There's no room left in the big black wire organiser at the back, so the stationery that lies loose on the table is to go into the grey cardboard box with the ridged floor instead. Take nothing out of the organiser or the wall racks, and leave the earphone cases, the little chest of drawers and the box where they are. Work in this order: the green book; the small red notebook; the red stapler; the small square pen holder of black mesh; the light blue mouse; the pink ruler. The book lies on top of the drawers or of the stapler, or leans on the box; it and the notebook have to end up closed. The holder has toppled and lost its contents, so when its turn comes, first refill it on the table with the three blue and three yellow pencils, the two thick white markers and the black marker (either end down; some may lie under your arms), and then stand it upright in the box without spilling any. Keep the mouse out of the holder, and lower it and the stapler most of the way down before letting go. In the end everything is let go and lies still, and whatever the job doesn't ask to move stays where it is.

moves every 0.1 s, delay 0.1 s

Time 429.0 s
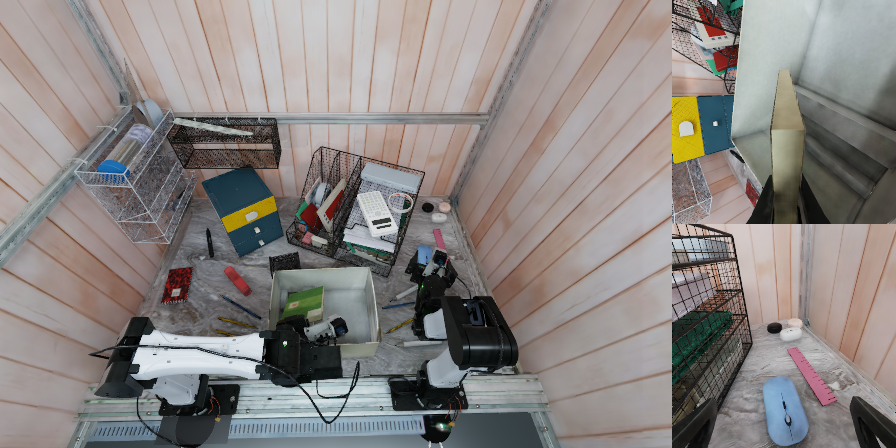C550 R578691377532511594594506467097 L479676318498565576527574438016

hold
hold
hold
hold
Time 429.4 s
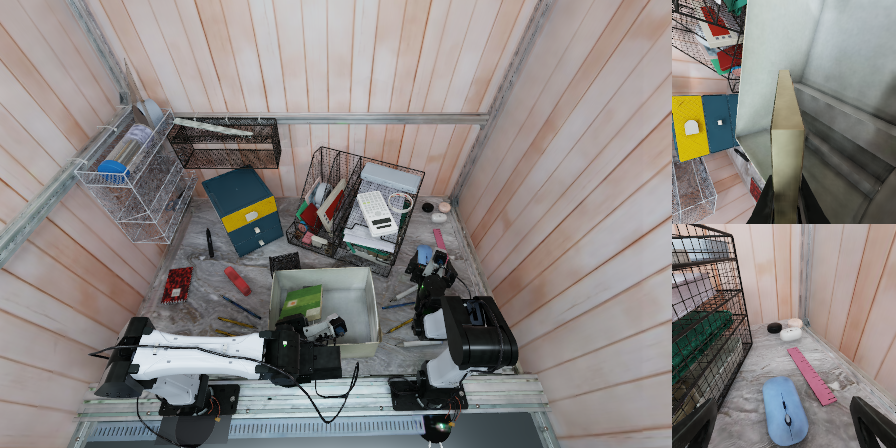C550 R578691377532511594594506467097 L478676319497564577525575439016

hold
L496503503
L492505506
L487508509
L488508511
L492509509501500497490
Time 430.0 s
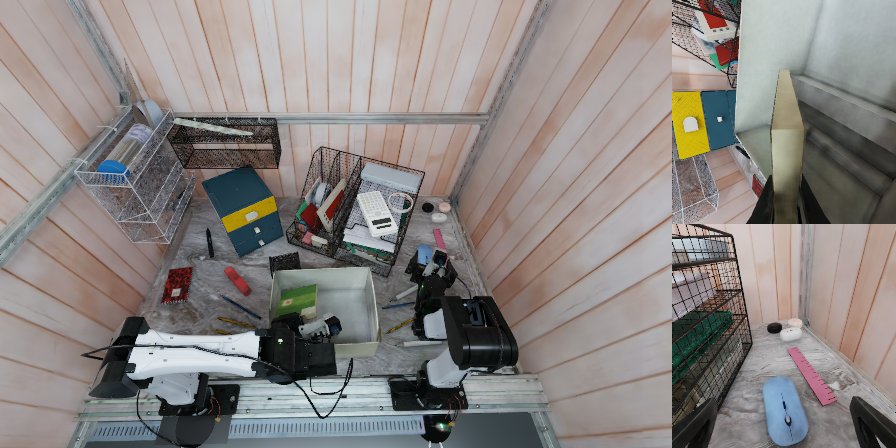C550 R578691377532511594594506467097 L474678320494564577524575439016

L497510507501501496490
L501511505501501496490
L502511505500500496490
L504509504500500497490
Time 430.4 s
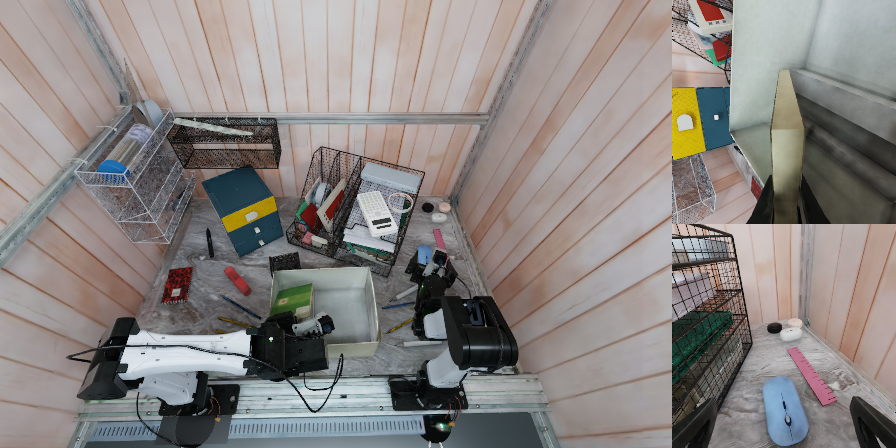C550 R578691377532511594594506467097 L470681322495564577524576439016

L504508503500500497490
L504505501
L504503501
L503500503496500496514
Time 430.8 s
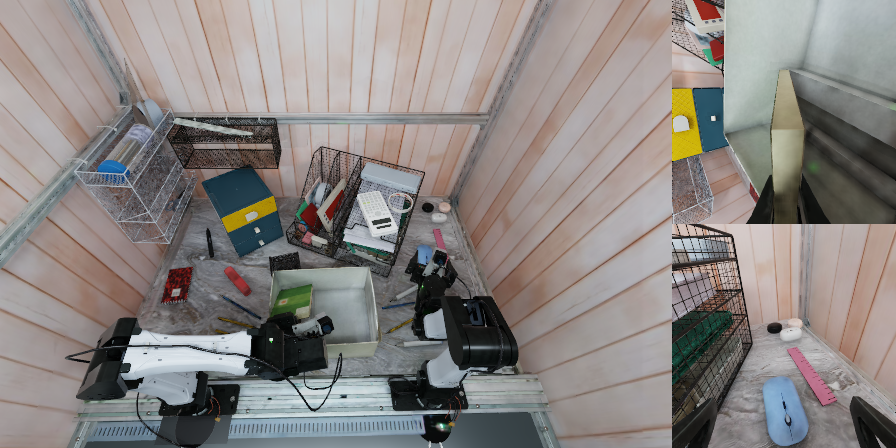C550 R578691377532511594594506467097 L470683323495563577523576439016

L503500505491501496511
L503503505485503494514
L506508502480505493500
L509513498477507493509
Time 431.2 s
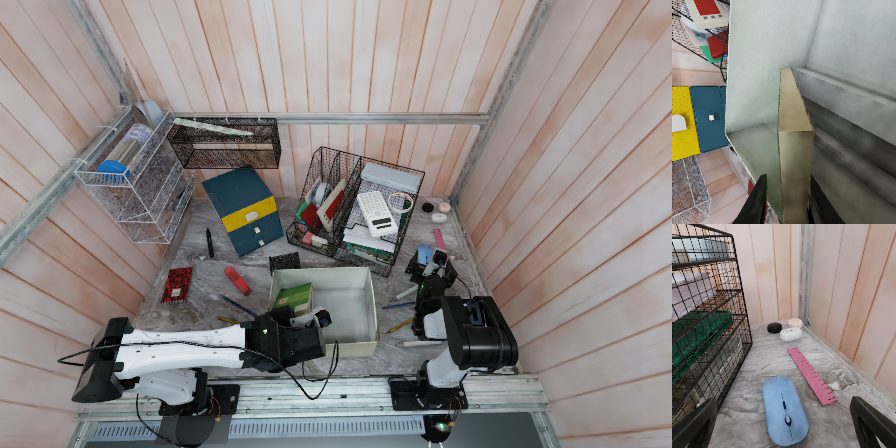C550 R578691377532511594594506467097 L468682326496567574526573436029

L512516495475508493507
L514518492474509492509
L516518490474510491505
L518517488475511489516
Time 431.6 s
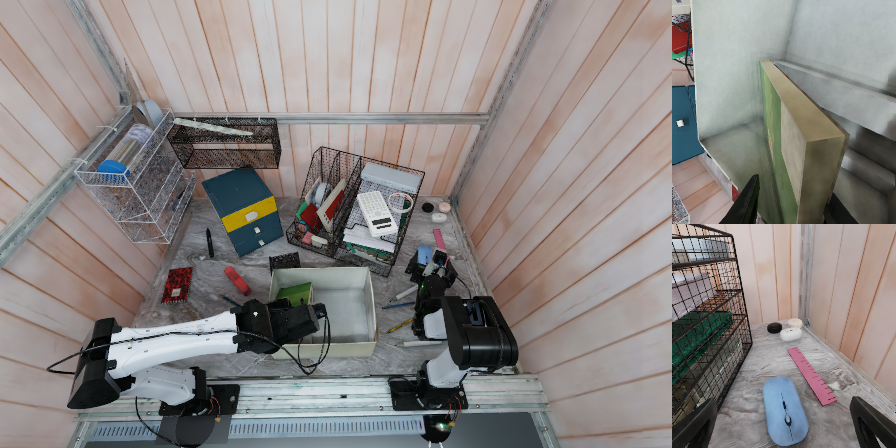C550 R578691377532511594594506467097 L466687327499581558525556421042

L519518488475511488514
L520517488478511489508
L519516489480510489500
L519512489486508491500
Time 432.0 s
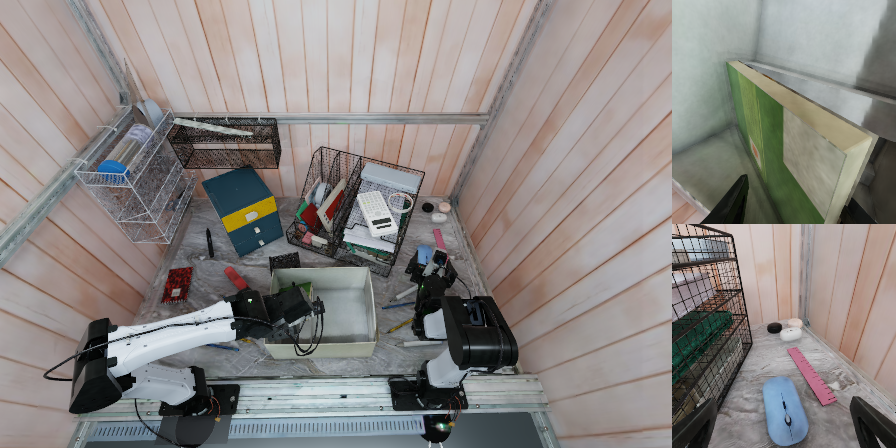C550 R578691377532511594594506467097 L467691326506590543523540411055

L518509491490506492500
L517506492492505493500
L516506493493504493500
L515505494494503493500
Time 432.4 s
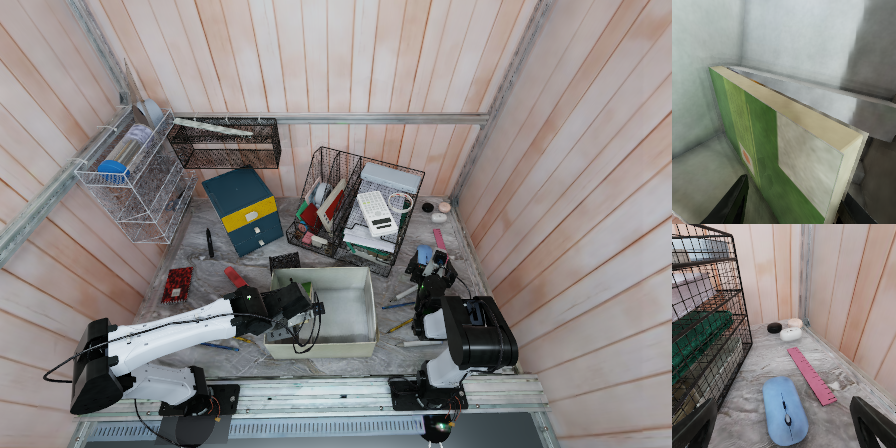C550 R578691377532511594594506467097 L467691326509592539521536409055

L515505494494503493500
L513504495495502494500
L511503497496502496500
L507503498498501498500
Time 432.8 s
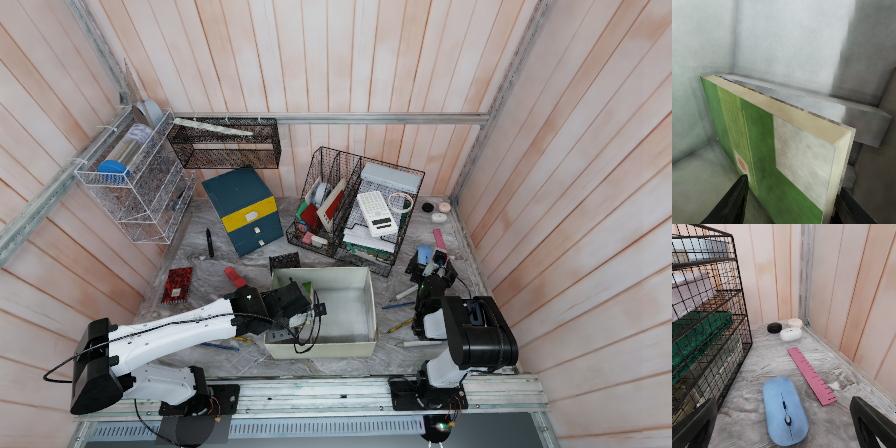C550 R578691377532511594594506467097 L470692324514593535521532407055

L504502499
hold
hold
hold
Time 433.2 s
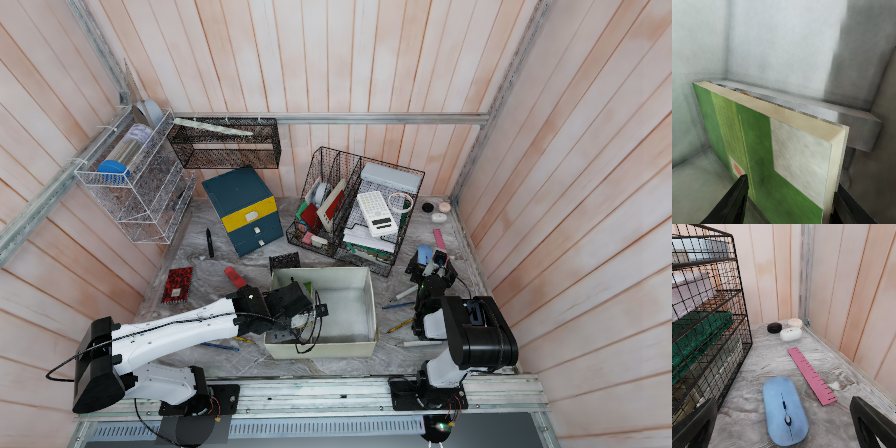C550 R578691377532511594594506467097 L471693324515593533521530407055

hold
L498490497
L497480492
L491463493500498499500
L485449495500495499500
L466443505499486496500
L447447513498478494500
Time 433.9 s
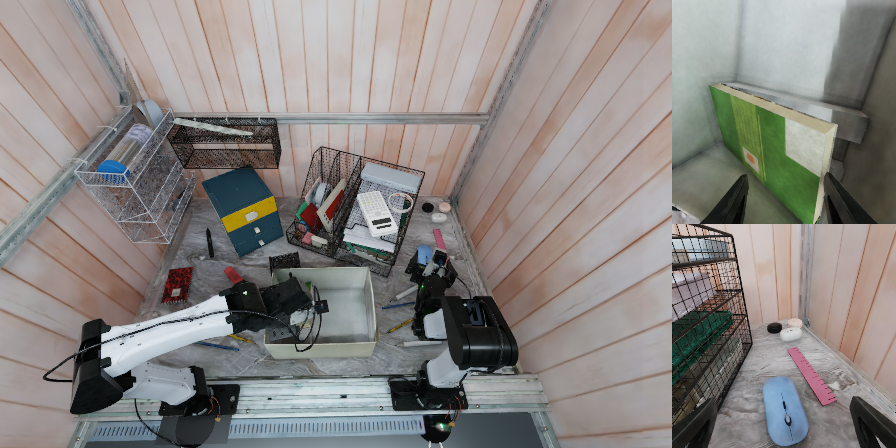C550 R578691377532511594594506467097 L471681325518592536524531408055

L425468517496471495540
L419486514494469495540
L419501510494470494524
L421512508494471494500
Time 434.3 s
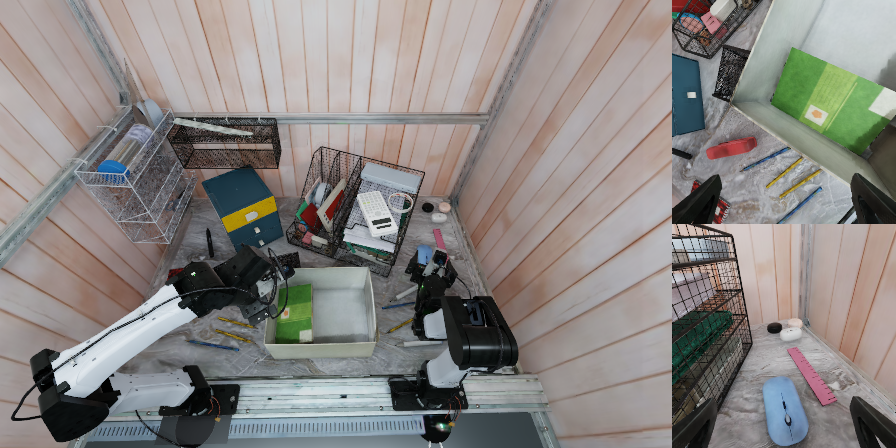C550 R578691377532511594594506467097 L447671335512589543558529424096

L424517507495473493500
L429515510497474492500
L433514513500475490500
L435514516502477489500
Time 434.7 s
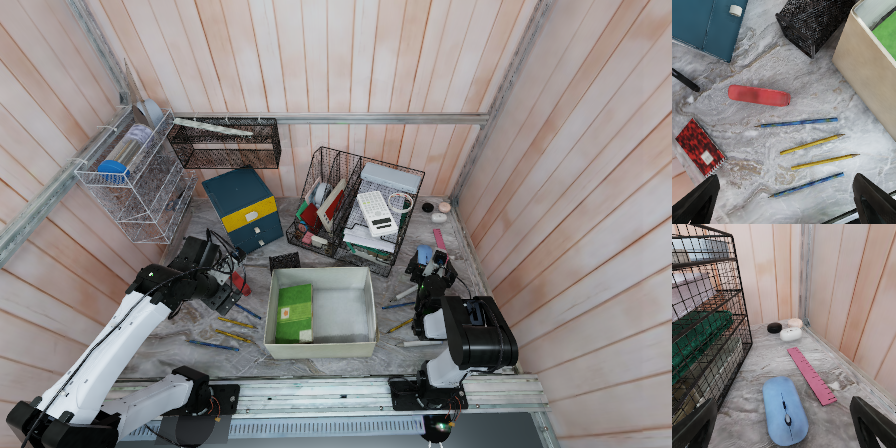C550 R578691377532511594594506467097 L418677339500591543585522452097

L436515517504478489500
L437515519505479489500
L439517522506480489500
L439519523507480488500
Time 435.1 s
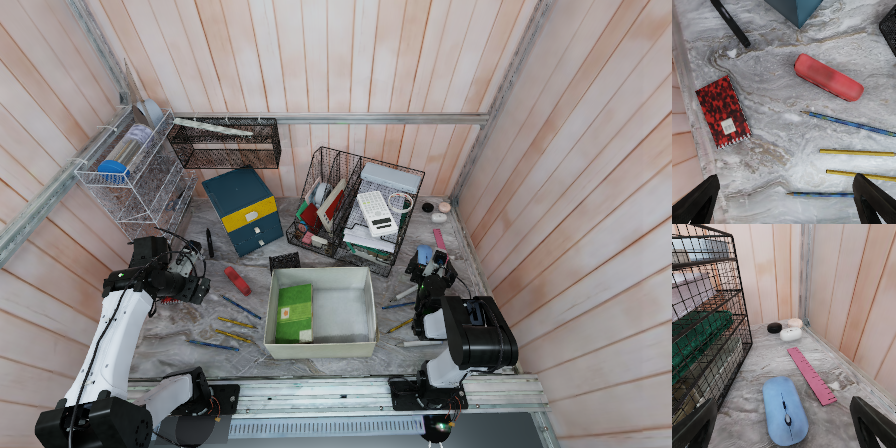C550 R578691377532511594594506467097 L396682343494590544597516480097

L440523526508481488500
L441525528509482489500
L451529531508486490500
L460530531508488492500
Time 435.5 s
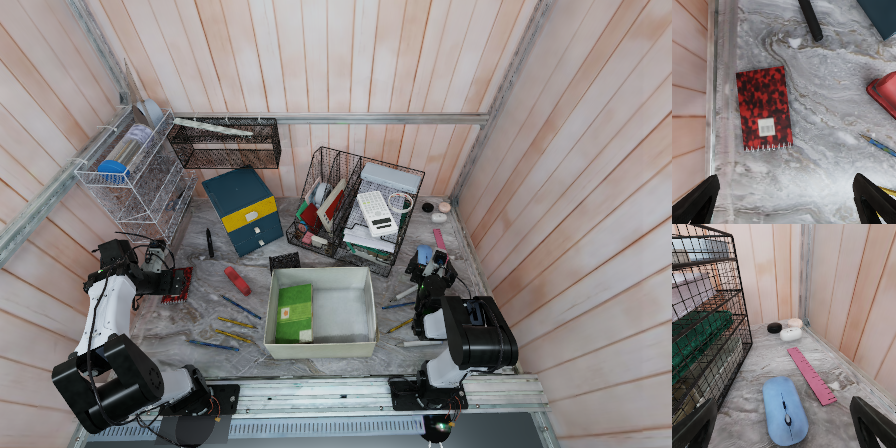C550 R578691377532511594594506467097 L371693350490589545599506509097

L476524528507492494500
L485518524507495496500
L495508516506497497500
L500503508504499497500
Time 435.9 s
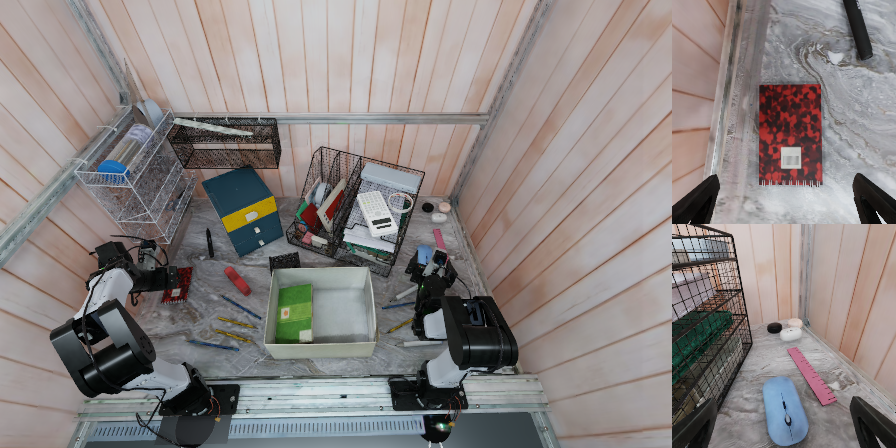C550 R578691377532511594594506467097 L363701357489587548599504516097

L504501503502499496500
L505501500501500496500
L506502500501500495500
L506502499500500496500
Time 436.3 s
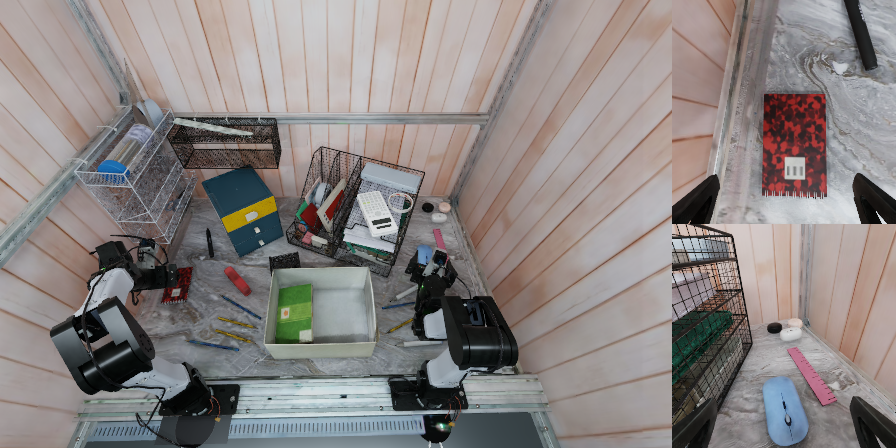C550 R578691377532511594594506467097 L363700358489586549599503517097

L505502499500500496500
L504502498
L503503498
L502502497
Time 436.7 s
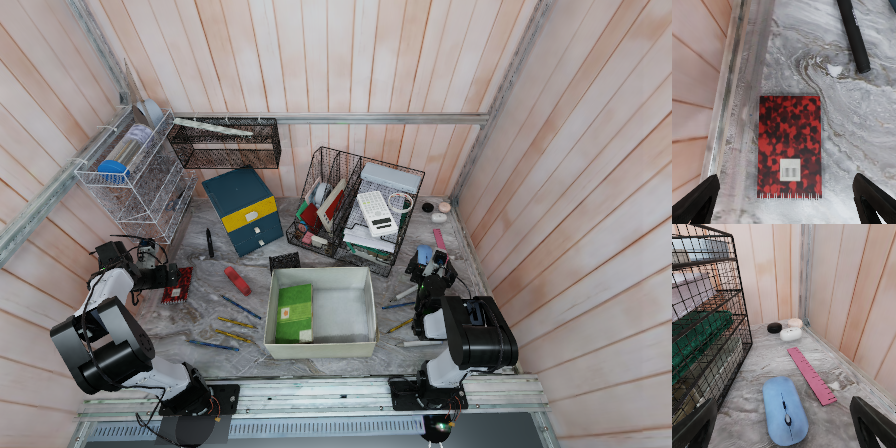C550 R578691377532511594594506467097 L363700358491586551599501517097

L502503497
L502502497
L501501498
hold
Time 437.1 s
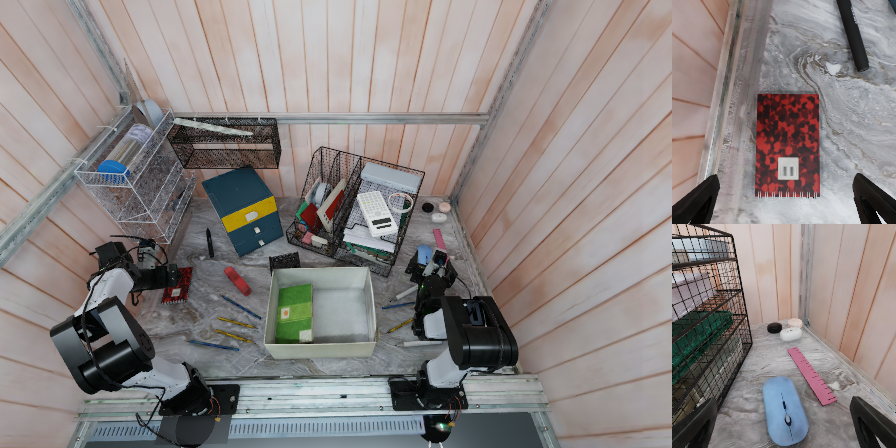C550 R578691377532511594594506467097 L364701358492586550599500517097

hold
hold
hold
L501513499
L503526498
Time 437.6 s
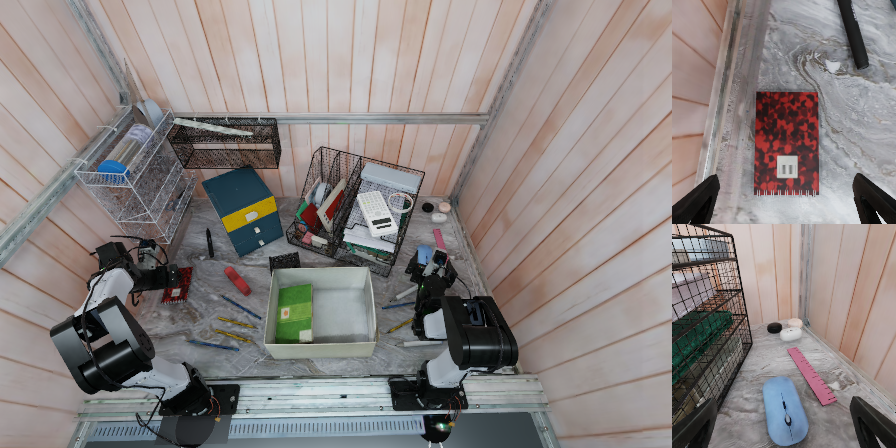C550 R578691377532511594594506467097 L364701357492587549599499517097

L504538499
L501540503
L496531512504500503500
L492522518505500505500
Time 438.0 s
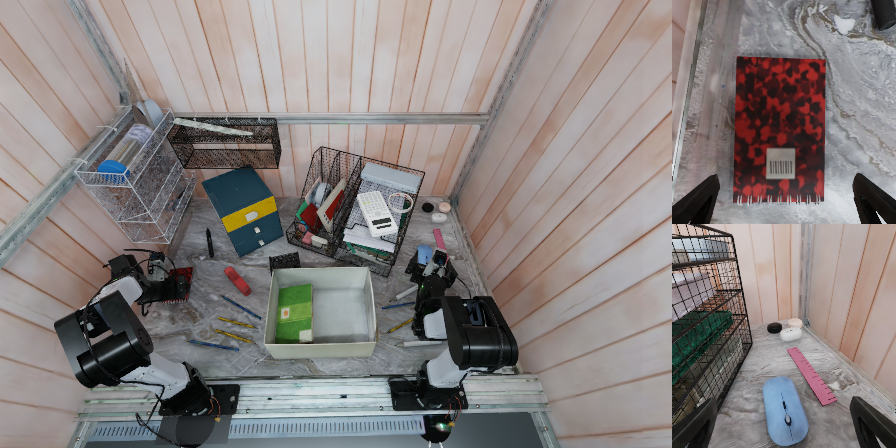C550 R578691377532511594594506467097 L367717353496589545598496518097

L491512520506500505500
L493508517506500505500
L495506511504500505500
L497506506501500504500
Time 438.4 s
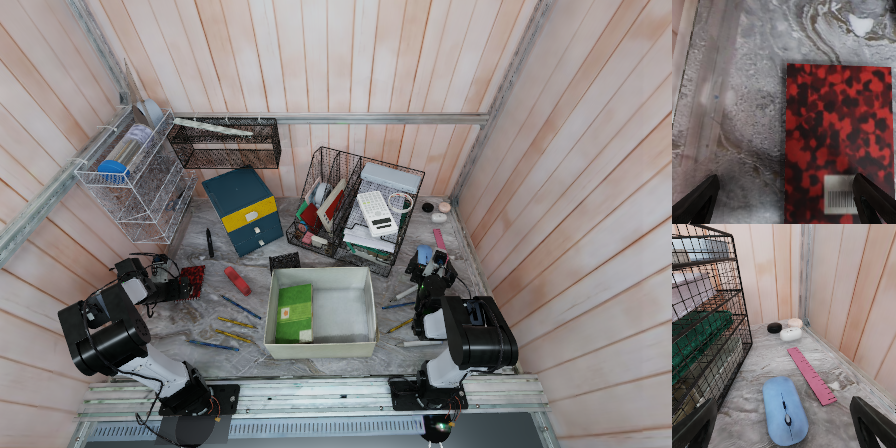C550 R578691377532511594594506467097 L365719358493586550598497518097

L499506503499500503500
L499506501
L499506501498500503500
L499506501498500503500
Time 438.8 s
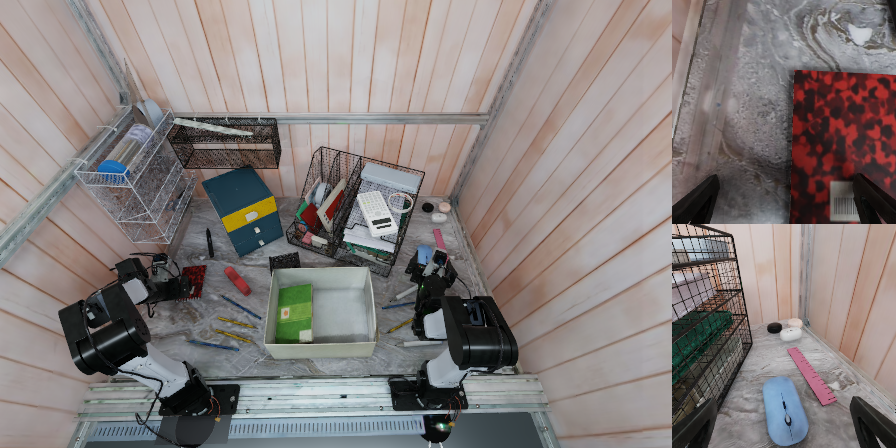C550 R578691377532511594594506467097 L365719358493586551598498518097

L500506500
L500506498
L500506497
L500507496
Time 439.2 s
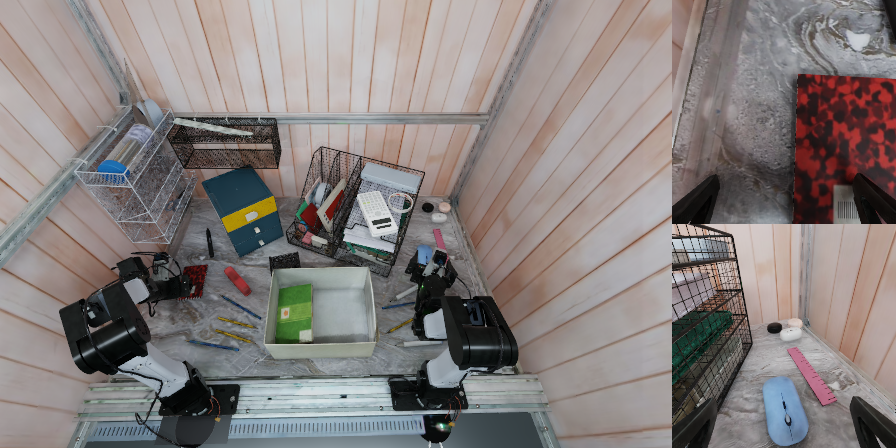C550 R578691377532511594594506467097 L365719359492585552598499517097

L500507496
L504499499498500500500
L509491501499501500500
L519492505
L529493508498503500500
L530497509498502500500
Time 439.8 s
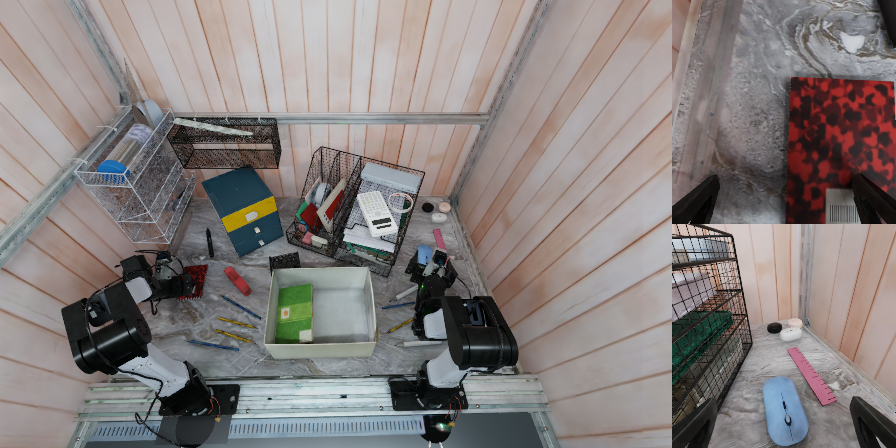C550 R578691377532511594594506467097 L369719361492586551599500515097

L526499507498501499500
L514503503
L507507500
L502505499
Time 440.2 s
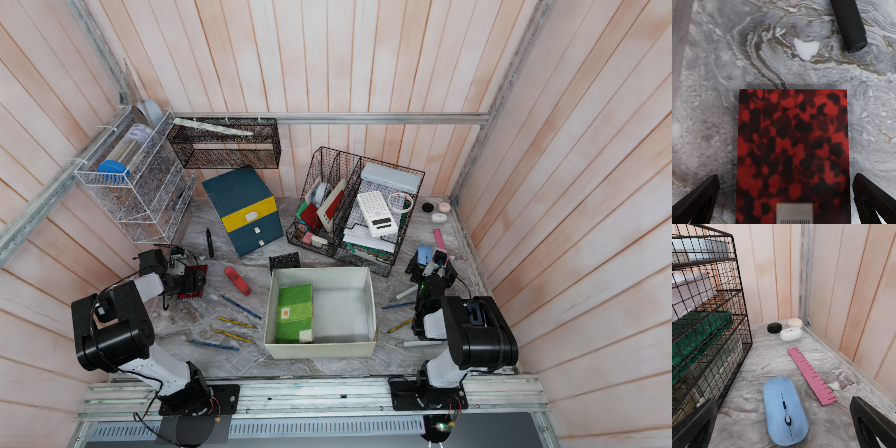C550 R578691377532511594594506467097 L375720364493587549599500513097

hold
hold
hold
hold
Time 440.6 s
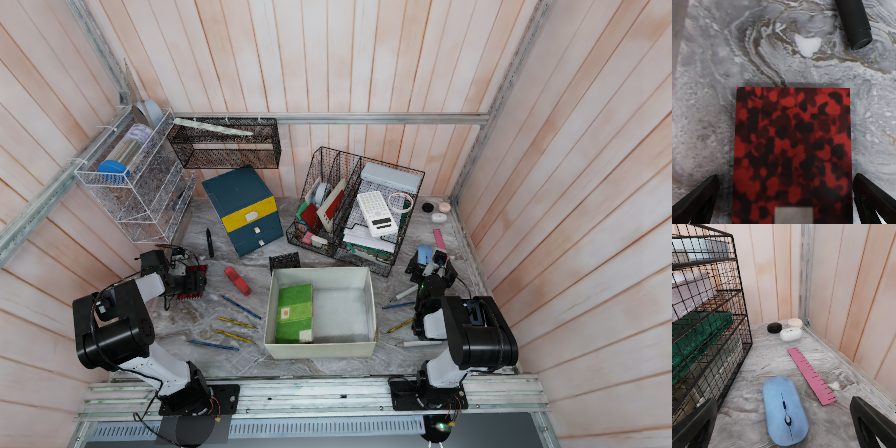C550 R578691377532511594594506467097 L375720364492587549599501514097

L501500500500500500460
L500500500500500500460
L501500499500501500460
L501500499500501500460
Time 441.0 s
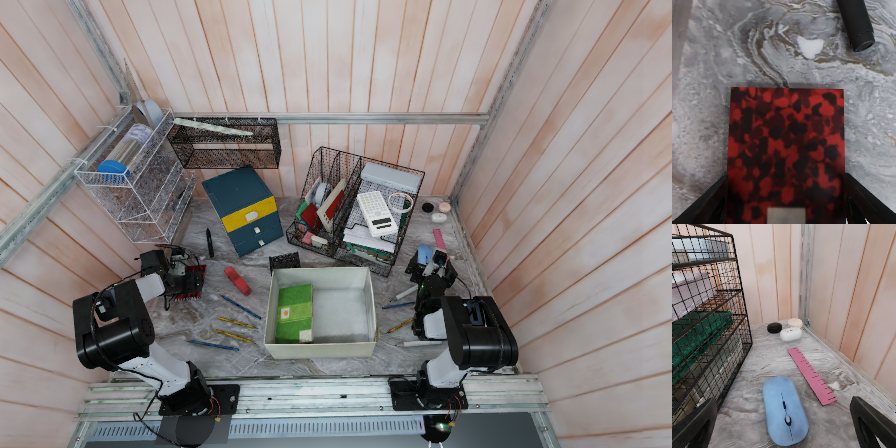C550 R578691377532511594594506467097 L375720364492586550599501515080

L502500500500501500460
L502500499
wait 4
L501489500
L500478500500500500490
L514462498499501500490
L528447498499503500490
